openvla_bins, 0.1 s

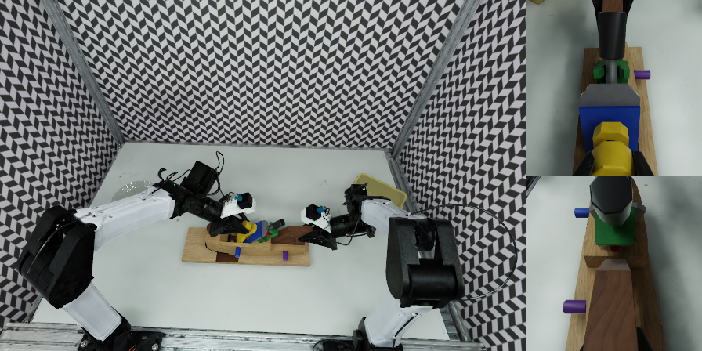R 112 172 800, -87 29 40, 4 -76 65, 22. L -53 141 777, 76 45 48, -5 76 -64, 26. Camera 817, 1 -65 -76

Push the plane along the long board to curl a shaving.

128 128 128 128 128 128 0 128 128 128 157 145 146 0
